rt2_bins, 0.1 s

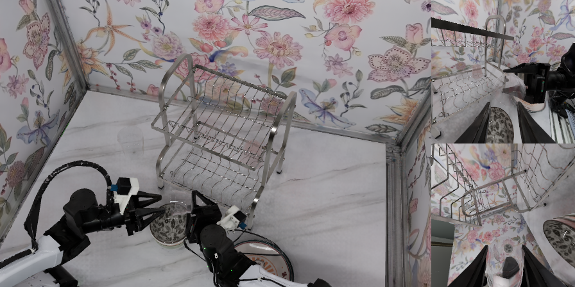R 262 8 220, 81 57 -13, -27 18 -94, 52. L 228 90 232, 51 -86 -6, -85 -51 16, 42. Camera -251 -175 1204, 58 14 -80, 24 -97 0

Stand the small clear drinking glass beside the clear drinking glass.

0 125 131 128 128 128 131 126 128 127 128 128 128 129 139
